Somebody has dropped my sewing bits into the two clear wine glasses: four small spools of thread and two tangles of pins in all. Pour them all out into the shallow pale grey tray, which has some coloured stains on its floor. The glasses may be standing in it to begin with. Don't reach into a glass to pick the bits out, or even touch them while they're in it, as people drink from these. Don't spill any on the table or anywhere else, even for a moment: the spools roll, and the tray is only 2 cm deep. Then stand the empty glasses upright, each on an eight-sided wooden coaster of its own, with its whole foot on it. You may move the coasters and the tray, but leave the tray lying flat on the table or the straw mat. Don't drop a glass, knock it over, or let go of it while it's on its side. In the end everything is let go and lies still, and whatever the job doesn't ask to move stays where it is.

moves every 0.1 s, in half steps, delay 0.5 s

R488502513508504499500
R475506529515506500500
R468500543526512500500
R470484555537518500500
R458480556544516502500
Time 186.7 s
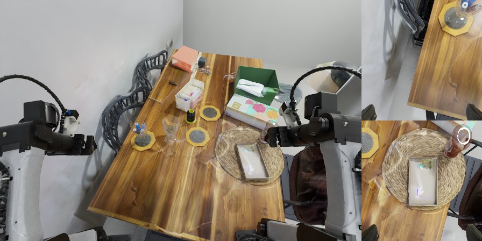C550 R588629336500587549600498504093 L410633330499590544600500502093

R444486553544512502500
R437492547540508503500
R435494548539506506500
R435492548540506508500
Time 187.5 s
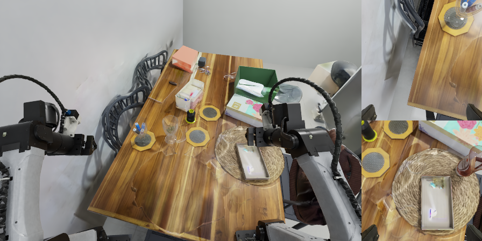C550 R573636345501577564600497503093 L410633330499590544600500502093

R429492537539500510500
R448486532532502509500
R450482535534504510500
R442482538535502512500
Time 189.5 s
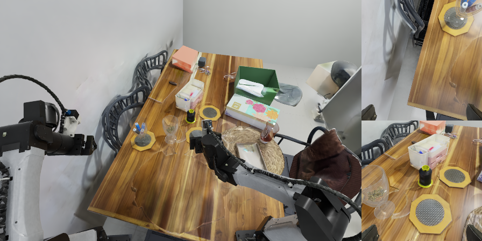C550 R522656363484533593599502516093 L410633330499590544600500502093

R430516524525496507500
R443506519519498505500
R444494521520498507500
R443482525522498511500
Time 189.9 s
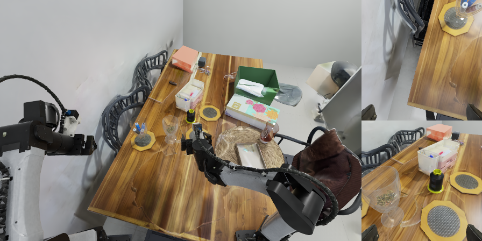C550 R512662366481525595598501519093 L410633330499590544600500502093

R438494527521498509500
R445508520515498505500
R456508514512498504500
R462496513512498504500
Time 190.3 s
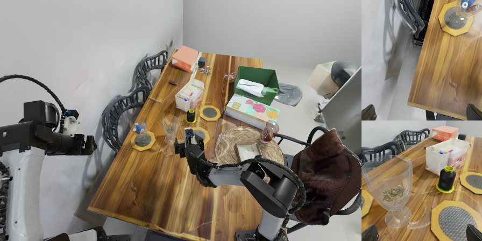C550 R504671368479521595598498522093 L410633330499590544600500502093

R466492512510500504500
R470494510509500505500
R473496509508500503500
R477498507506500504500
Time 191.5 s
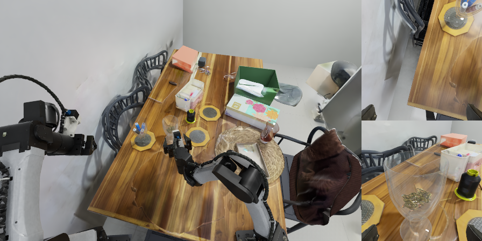C550 R491679373476513596597498524093 L410633330499590544600500502093

R488490503
R490490502
R496494501
hold
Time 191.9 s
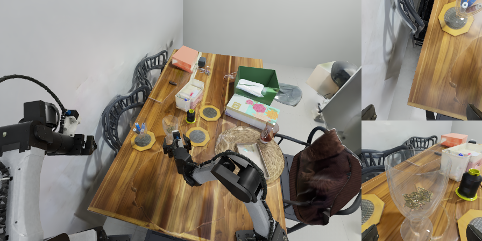C550 R490679374476513596597498524093 L410633330499590544600500502093

hold
hold
hold
hold
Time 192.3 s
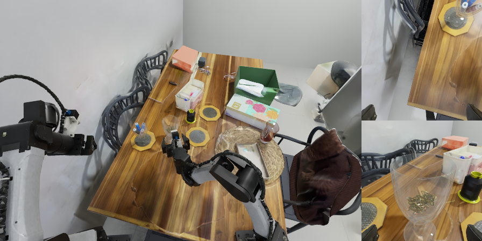C550 R489678374476511596597499525093 L410633330499590544600500502093

hold
R492506518497496497500
R485512536495494493500
R481514555495494493500
R489520558493496494500
R496522555493498494500
R498522544493498494500
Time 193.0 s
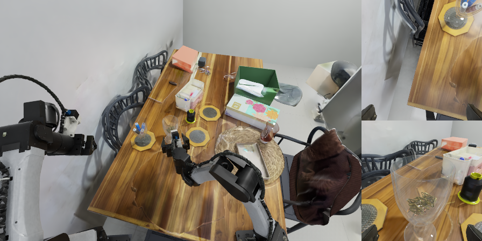C550 R488678374476510597597499524093 L410633330499590544600500502093

R498520527493498494500
R497516520496498495500
R500514522496498495500
R501512523
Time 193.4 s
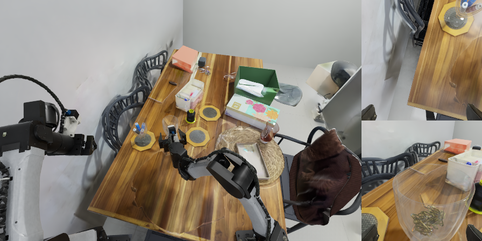C550 R485677381475509596597499525093 L410633330499590544600500502093

R501510523497498497500
R503510523
R503510523497500499500
R504512520
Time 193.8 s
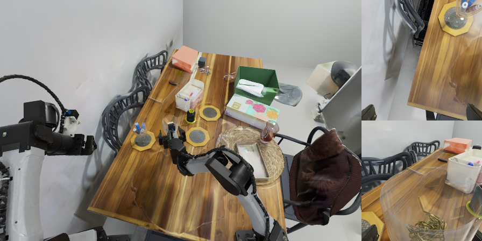C550 R484678386475510596597499525093 L410633330499590544600500502093

R504512516
R506512510
R506510509
R507512508
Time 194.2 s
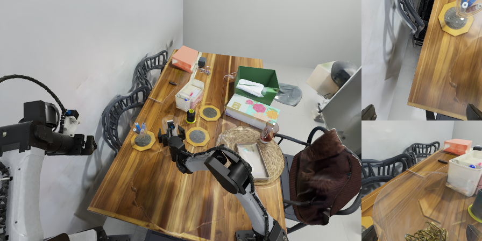C550 R483677389475509597597499525093 L410633330499590544600500502093

R507512508
R507510508
R507510506
R503508503
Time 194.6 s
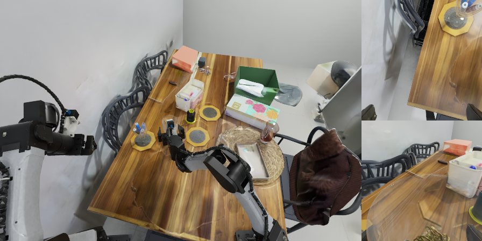C550 R483678390476508597597499524093 L410633330499590544600500502093

R498504501
hold
hold
hold
hold
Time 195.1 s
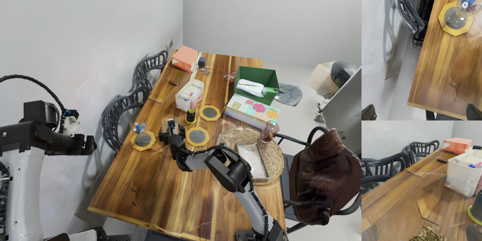C550 R484679391476510597597499524093 L410633330499590544600500502093

hold
R499498498500500500460
R499500498500500500460
R499500498500500500460
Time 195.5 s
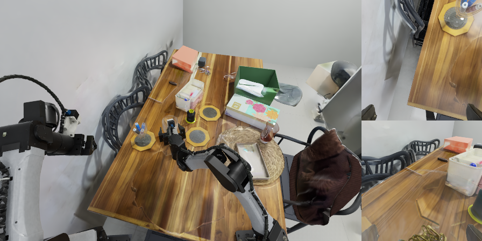C550 R484679391475511596597498525093 L410633330499590544600500502093

R499500498500500500460
R500500500500500500460
R503454501505502507490
R505410502510504513490
R529398492502508510490
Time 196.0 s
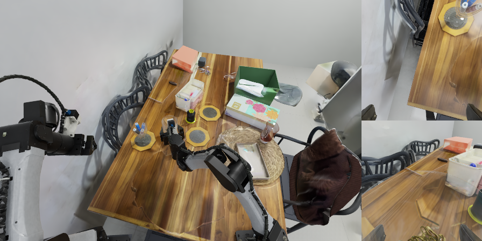C550 R484679391475511596597498525079 L410633330499590544600500502093

R553386483496510506490
R551390482499510509490
R568390481500514511490
R578398479500516511490
R592410471497518508490
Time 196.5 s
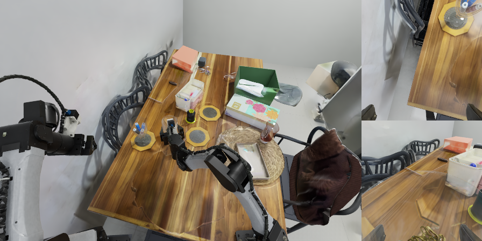C550 R484679391476512596597498525079 L410633330499590544600500502093

R598412471498520505490
R598414471498520505490
R598420469497520503490
R573426479503518507490
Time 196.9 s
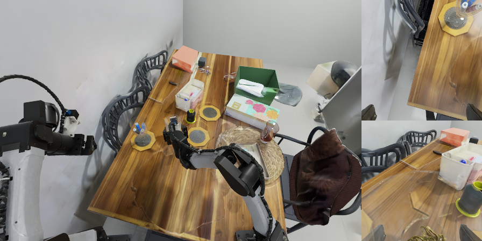C550 R490676388479522595597495523079 L410633330499590544600500502093

R573432479502518506490
R578438475501518502490
R592442467497520497490
R577434477503518501490
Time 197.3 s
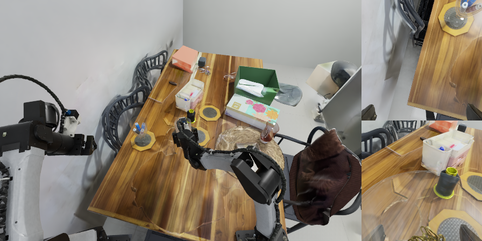C550 R504674382486534593598490518079 L410633330499590544600500502093

R578432479503518501490
R581438476502518499490
R594446466498518494490
R576446476501516497490
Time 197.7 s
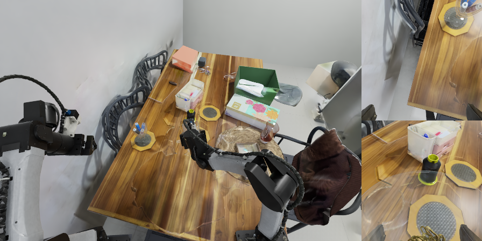C550 R514675378493542590598486514079 L410633330499590544600500502093

R576446476500516496490
R579450472500516494490
R592452467498518490490
R574452474501514493490
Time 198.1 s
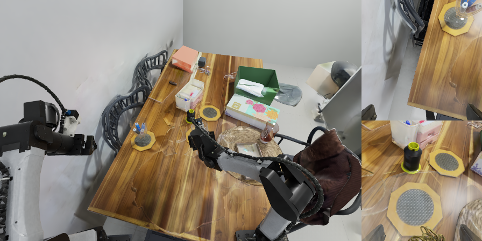C550 R525673374501549587598481510079 L410633330499590544600500502093

R574454474501514491490
R579458472499512487490
R594458466497514482490
R603456462496514480490
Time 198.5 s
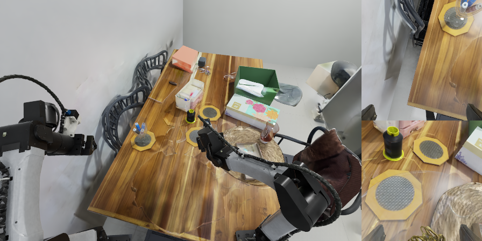C550 R536672369509556582597476506079 L410633330499590544600500502093

R601458461494512479490
R599462462493510477490
R598464460493510477490
R598468460492508475490
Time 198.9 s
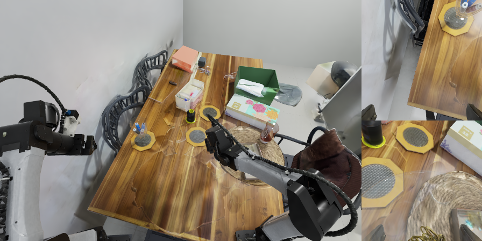C550 R547672365517561578596471502079 L410633330499590544600500502093

R596468461492508475490
R594472460492506475490
R594476460490504476490
R591480459490504476490
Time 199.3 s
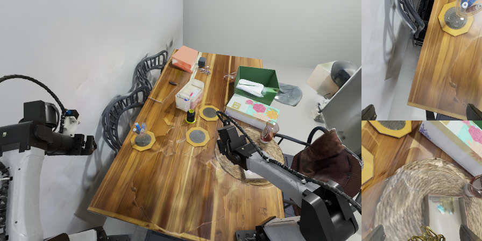C550 R561670360527565571593462500079 L410633330499590544600500502093

R589480460492504480490
R579480461493502481490
R568480466496502484490
R554478474498502486490
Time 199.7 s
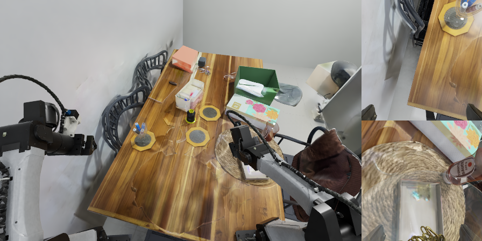C550 R576669355537568564588453499079 L410633330499590544600500502093

R543480478502502488490
R537480481503502490490
R533478480506504493490
R528476484506504493490
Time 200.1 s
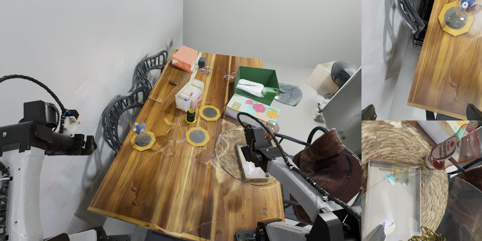C550 R589670349544570556584446501079 L410633330499590544600500502093

R524476486508504493490
R524478486506504493490
R524478486506504493490
R525478488509506494490
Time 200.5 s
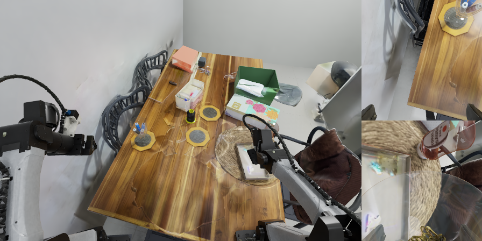C550 R595671346547571552583444502079 L410633330499590544600500502093

R520476490509504494490
R514476492510502494490
R510474494510502494490
R511472496510502494490
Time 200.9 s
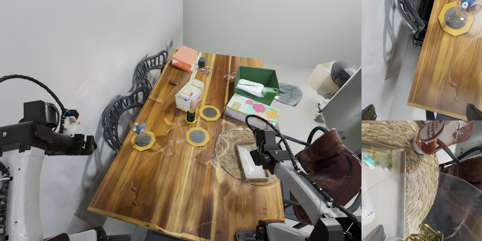C550 R598671345548572550582443502079 L410633330499590544600500502093

R510472498510502494490
R510472498510502494490
R510474498510502494490
R510482498507502495490
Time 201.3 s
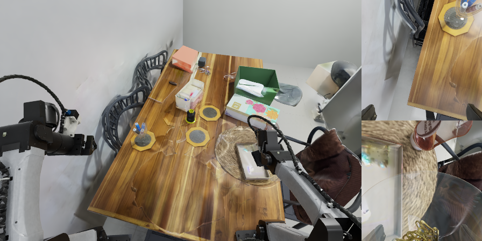C550 R600672343549572548582443502079 L410633330499590544600500502093

R509492501505502496490
R505496502
R503498503
R501496502
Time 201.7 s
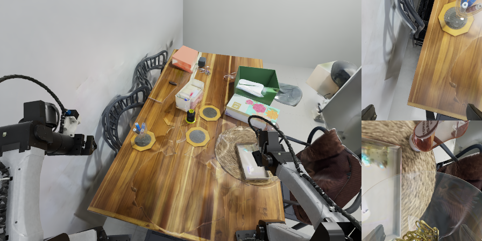C550 R600670343549571550582443501079 L410633330499590544600500502093

hold
hold
hold
R505520496486502493490
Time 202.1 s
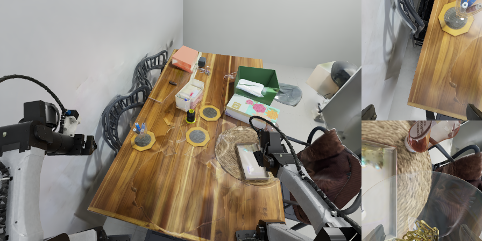C550 R601669343551569551581441499079 L410633330499590544600500502093

R510542492472506483490
R508570493457504479490
R504588494448504478490
R499588492446500479490
R500580489446500479490
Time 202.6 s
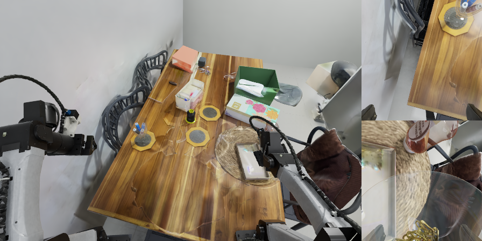C550 R601669343551569552581441498079 L410633330499590544600500502093

R501562487449500480490
R501550482451500479490
R503530480453500480490
R504516477453502480490
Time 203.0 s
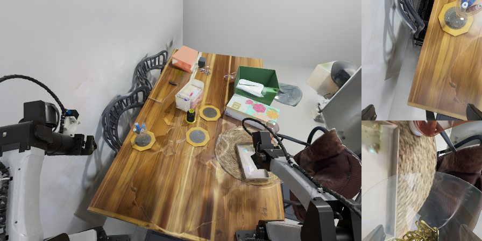C550 R602680342558572537575435509079 L410633330499590544600500502093

R504502477456502481490
R504494477456502481490
R504490473456500483490
R504490468456500483490
